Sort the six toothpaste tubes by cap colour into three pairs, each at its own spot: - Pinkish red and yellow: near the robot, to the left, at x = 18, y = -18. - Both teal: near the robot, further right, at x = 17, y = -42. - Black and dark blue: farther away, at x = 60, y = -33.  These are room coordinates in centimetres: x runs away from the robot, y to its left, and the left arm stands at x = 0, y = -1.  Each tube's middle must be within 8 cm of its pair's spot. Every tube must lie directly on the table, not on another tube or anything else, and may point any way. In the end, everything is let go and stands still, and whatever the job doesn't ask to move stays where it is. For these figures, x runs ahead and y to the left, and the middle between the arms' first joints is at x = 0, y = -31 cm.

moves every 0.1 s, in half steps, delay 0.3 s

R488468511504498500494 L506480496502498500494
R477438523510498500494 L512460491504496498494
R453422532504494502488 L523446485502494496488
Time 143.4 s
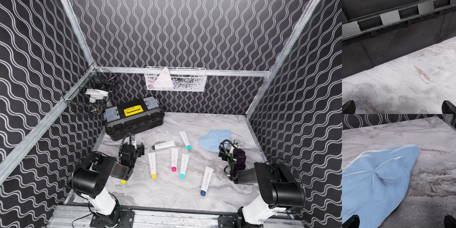C545 R596694370518543588597506477090 L443692378491537593599511505090

R430416539500490502488 L527440483498492494488
R407450534480484503488 L527458477486488493488
R395490525460480502489 L523476469476486493490
R385520521446474499493 L520494459468484493494
R379534520438470497500 L518504451462484496500
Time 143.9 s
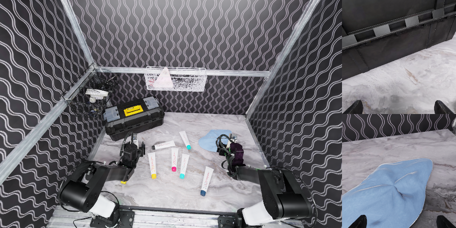C545 R585682377511542590599507485071 L450684375494537593600508503071

R375546518432468493500 L518508449458484494500
R370546512432466491500 L518510447454484494500
R370538508435466489500 L521524441446484495500
R372534504439468487500 L527540433438484495500
R388538501447474486500 L532540422432482493500
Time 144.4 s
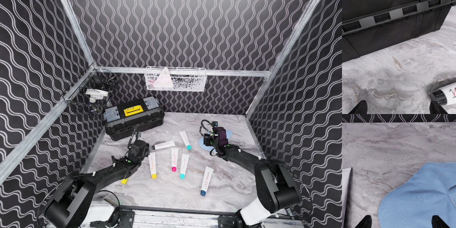C545 R562681386496564577600504503064 L457682369493553584600505505065

R402544497455478484500 L538540412428482491500
R429550487465486486500 L541536402431482489500
R449546488475492487500 L543534394433482489500
R471538487484498491500 L529540403448482494500
R484526495492500494500 L518538419462484498500
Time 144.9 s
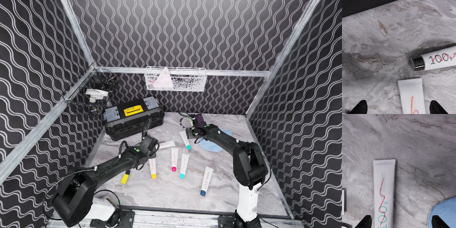C545 R536685393487583554598502521064 L467685360494579560600501510065

R494512500496504496500 L505530444478486501500
R496502504 L500522466488490503500
R496500504 L495516480492492502500
R496498504 L489514486494494504500
R496500502 L487510489494496504500
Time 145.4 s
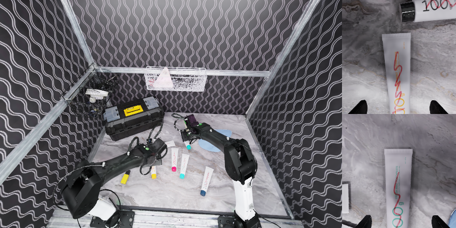C545 R530692391488588546597500525064 L475691346495592539599499515065

L488508491496496504500
L488508491496496506500
L488508491496496506500
L488506491496498506500
L488506493496498506500
L488506493496498506500
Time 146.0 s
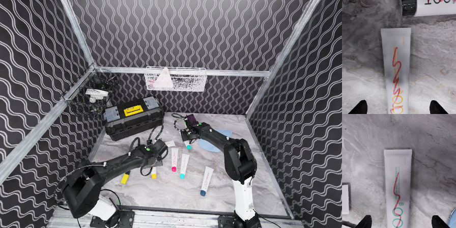C545 R530692392489588546597500524064 L475692345495593537598498517065

L488506493496498506500
L488506493496498506500
L490506490496498506500
L490506492496498506500
L490504494
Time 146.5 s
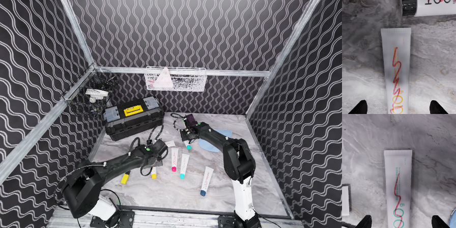C545 R530692392490588546597499523064 L475692345495593537598498517065

L492502496
L494502496
L494502496
L494502498
L494502498
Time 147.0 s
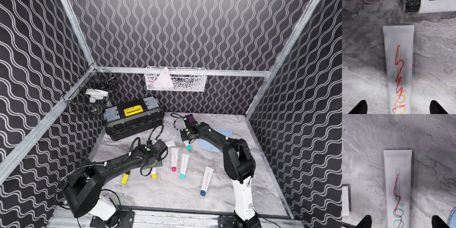C545 R530692392490588546597499523064 L474693344494593535598500518065

L494502498
L494500498
L494500498
L494500498
L494500498
L496500498
L496500498
R498518502 L500518500
R496538502500498500500 L504536502
R496558502 L504556504
R498574498 L502564506
R500568496 L504550510506498498500
R498552498 L507534514508498496500
R496530502 L509518518510498496500
R496520502 L509512516508498496500
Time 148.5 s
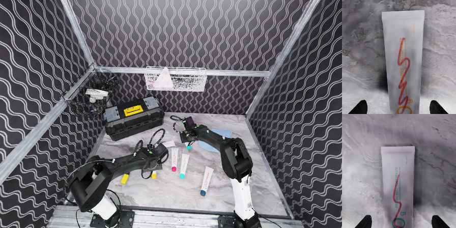C545 R530699392491589545597498523064 L474702343491594532598504518065

R498516498 L505506512506498498500
R500516494 L500502508
R502516492 L500500506
R502516492 L498500504
R502516492 L498500504
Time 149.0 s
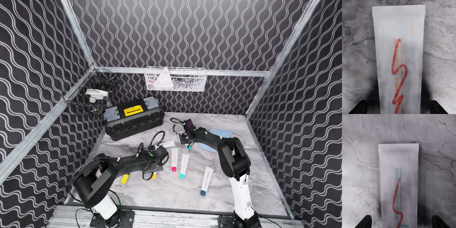C545 R529703393490588547597499523064 L475706344493594534598501518065

R502516492 L498500504
R502516492 L496500502
R502516492 L496500504
R502514492 L496500502
R502514492
R502512492
R502512492 L498500504
R502510492 L498500504
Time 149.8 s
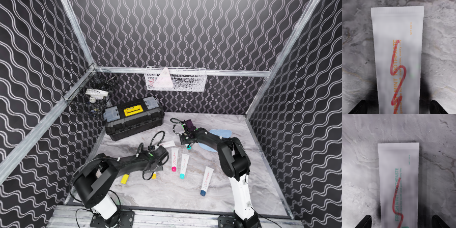C545 R529704393490588547597499523064 L475707344493594534598501518065

R502510494 L498500504
R502510494 L496500504
R502510494 L496500502
R502510494
R502510494
R502510494 L498498504
R502508494 L498498504
R500504496
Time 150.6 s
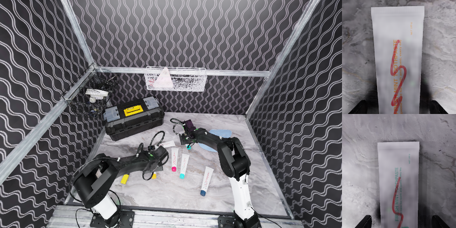C545 R529704393490588547597499523064 L475707344493594535598501518065

hold
hold
hold
R498500498500498500494 L500500502502498500494
R498500500500498500494 L500500502500500500494
